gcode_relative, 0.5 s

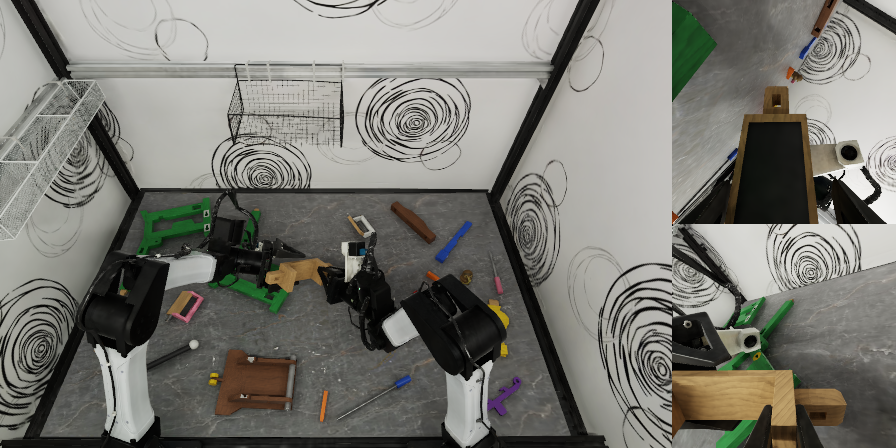R 392 -37 96, 73 64 -23, 47 -72 -50, 14. L 390 32 108, 3 -96 -29, 51 -23 83, 71. Camera -125 -53 897, 64 -1 -77, -1 -100 1

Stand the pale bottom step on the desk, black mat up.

T1 G91 G1 X0.0 Y0.0 Z0.0 A0.0 B0.0 C0.0 S0.0
T2 G91 G1 X0.1 Y0.4 Z-0.5 A0.0 B0.0 C0.0 S72.0
